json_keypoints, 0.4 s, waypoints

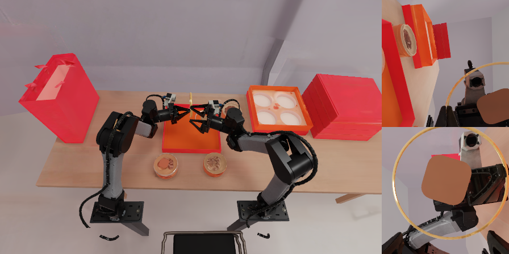R 351 -5 222, 39 92 0, 0 0 -100, 92. L 421 13 161, 22 -98 3, -13 0 99, 2. Camera -177 27 909, 56 -3 -83, -1 -100 3
{"right": {"points": [303.6, -115.5, 221.5, 350.9, -5.2, 277.5, 350.5, -5.1, 165.6]}, "left": {"points": [394.8, 130.2, 157.6, 419.3, 13.2, 172.6, 422.3, 13.1, 150.3]}}

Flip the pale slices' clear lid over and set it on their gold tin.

{"right": {"points": [314.1, -109.7, 219.7, 363.4, 1.0, 273.7, 360.6, -0.5, 160.5]}, "left": {"points": [394.8, 130.2, 157.7, 419.5, 13.2, 171.4, 422.1, 13.1, 151.6]}}
